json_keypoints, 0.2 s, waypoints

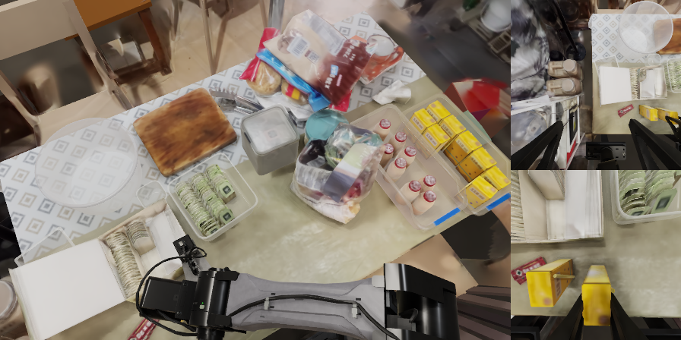R 204 -26 91, 30 0 -96, 2 -100 0, 30. L 280 291 306, 47 1 -88, 1 -100 -1, 92. Camera 76 -56 828, 38 -21 -90, -48 -88 0
{"right": {"points": [168.8, -25.9, 205.2, 203.8, -0.9, 90.4, 204.7, -50.7, 90.7]}, "left": {"points": [223.6, 290.3, 412.4, 280.0, 235.3, 305.9, 279.2, 347.3, 306.6]}}

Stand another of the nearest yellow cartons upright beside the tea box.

{"right": {"points": [175.5, -16.1, 199.4, 216.1, 6.3, 87.0, 216.5, -32.9, 86.2]}}
